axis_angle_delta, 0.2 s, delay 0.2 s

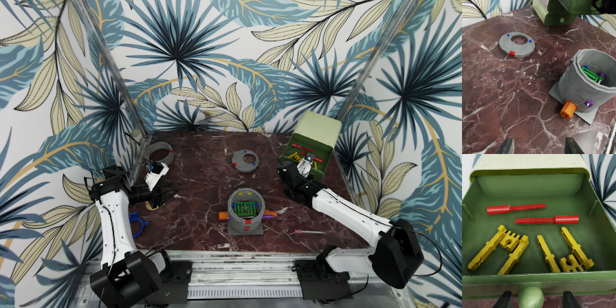R 343 -251 206, 75 -49 -44, -55 -84 -1, 39. L 239 266 253, 45 -74 -50, -78 -60 19, 40. Camera -99 68 890, 61 -2 -79, -1 -100 2

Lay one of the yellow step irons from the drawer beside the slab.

right position: 0.3 0.6 3.7; rotation: 0.53 0.84 0.10 17.9; gripper: 4.0
left position: 0.0 0.0 0.0; rotation: -0.87 0.32 0.37 0.1; gripper: 4.0
